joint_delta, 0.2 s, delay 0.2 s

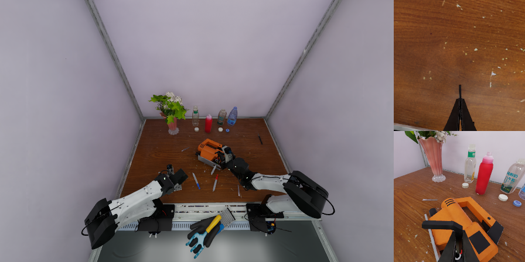R joints 46 80 21 45 13 4, 300 -68 146, 83 49 -26, 51 -86 1, 8. L joints -49 53 27 -53 -18 -60, 139 225 56, 35 6 -94, 22 -98 2, 2. Camera -116 87 895, 63 -1 -78, -1 -100 1

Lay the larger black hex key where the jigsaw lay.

R412390608091456524496 L325727606557480276498
